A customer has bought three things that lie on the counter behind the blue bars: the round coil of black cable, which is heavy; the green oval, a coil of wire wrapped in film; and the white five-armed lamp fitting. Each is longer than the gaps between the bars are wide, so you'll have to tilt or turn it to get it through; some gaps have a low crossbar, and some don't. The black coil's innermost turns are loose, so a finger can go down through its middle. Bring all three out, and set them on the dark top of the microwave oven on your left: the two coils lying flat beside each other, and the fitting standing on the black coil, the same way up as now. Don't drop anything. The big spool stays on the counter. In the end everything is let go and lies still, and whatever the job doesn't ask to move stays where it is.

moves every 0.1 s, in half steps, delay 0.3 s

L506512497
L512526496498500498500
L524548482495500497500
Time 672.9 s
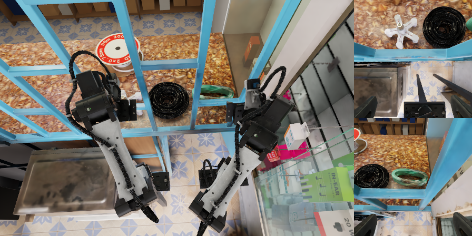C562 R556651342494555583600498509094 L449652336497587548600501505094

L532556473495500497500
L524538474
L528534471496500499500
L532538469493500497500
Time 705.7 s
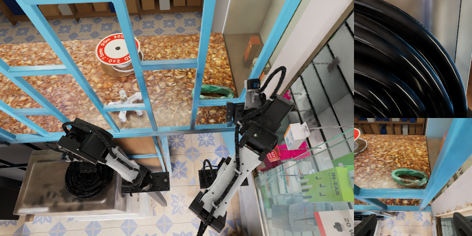C562 R556651342494555583600498509094 L389747317475597505494493600089

L546504459481496483500
L546478459481496483500
L546454459481496483500
L546422459481496483500
L543396461481496485500
L539390462484496486500
L548400466485496482500
L558432471488498477500
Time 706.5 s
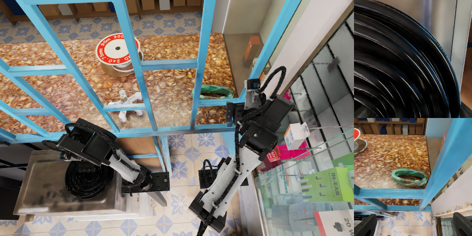C562 R556652342494555583600498509094 L389738316475597502493496600090

L561452475490500475500
L557474477490500477500
L550486480493500481500
L544492483494500485500
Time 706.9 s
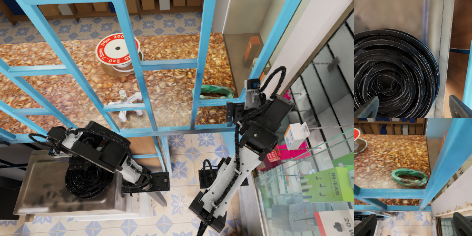C562 R556652342494555583600498509094 L388725314473596500492498600090

L541494488496500486500
L537492488496500488500
L535492489496500488500
L531494491499500490500
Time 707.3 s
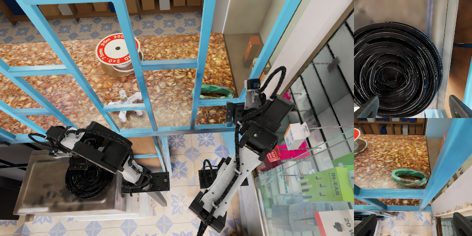C562 R556652342494555583600498509094 L390723313477597498492501600090

L525500494499500490500
L519504495499500492500
L514506498499500494500
L508504501
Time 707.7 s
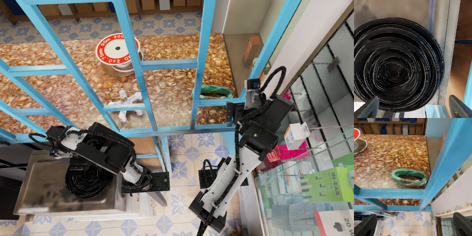C562 R556652342494555583600498509094 L393722312479598497492502600090

L504504501
L502504502
L502504502
L502504502
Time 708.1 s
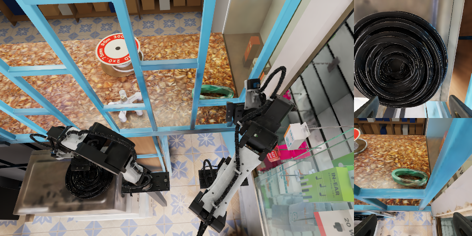C562 R556652342494555583600498509094 L394722311482598496492503600090

L502504502
L502504502
L502504502
hold
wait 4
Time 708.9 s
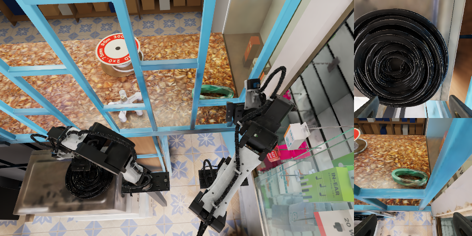C562 R556652342494555583600498509094 L395722311483598496492503600090

L507492503500504500500
L519486505500510498500
L538474508498520498463
L558464511497528496462
L576458511495538493479
L588458507494542489500
L581468502492540489500
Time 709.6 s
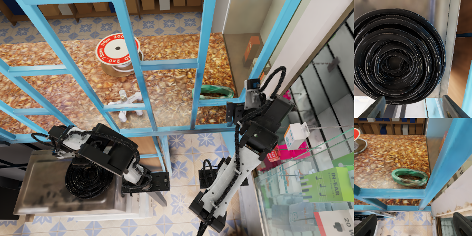C562 R556652342494555583600498509094 L397720312481598497495502600064

L585470497492542487500
L590470496490544487500
L582472496492540487500
L588472493492542487500
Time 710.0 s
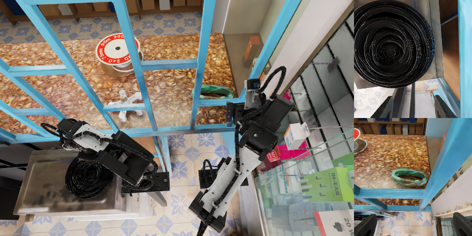C562 R556652342494555583600498509094 L407712315480598501513502599053

L591474488490544487500
L583478489490540489500
L585476487492544489500
L588478483492546487500
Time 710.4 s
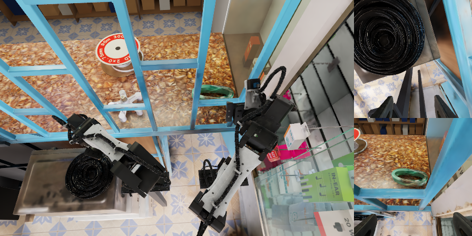C562 R556652342494555583600498509094 L418707316482598504532502595053

L574484483492538489500
L578482482492542489500
L582480481490546489500
L593476484492554489500
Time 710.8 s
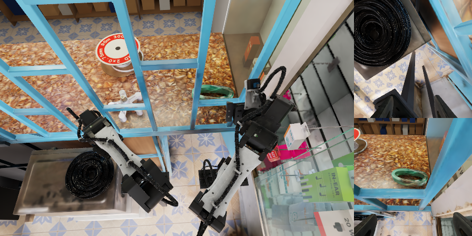C562 R556652342494555583600498509094 L430702317484598507551502586053

L592472482494556489500
L586470481495554491500
L580466484497554490500
L573464487497552492500
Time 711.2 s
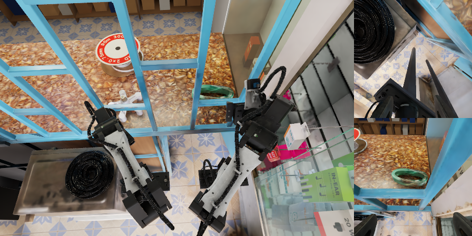C562 R556652342494555583600498509094 L444699316490599510573501568053

L569466488499550492500
L565468488499548492500
L563470488499546492500
L562470495499544492500
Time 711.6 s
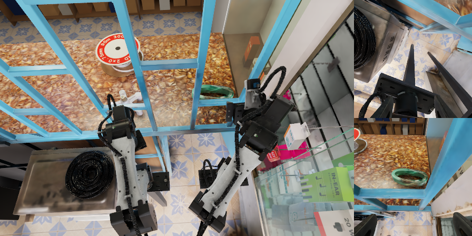C562 R556652342494555583600498509094 L455696316495599512589499545053

L561472499499544492500
L563472513499544492500
L566474524499546494500
L567480544499542496500
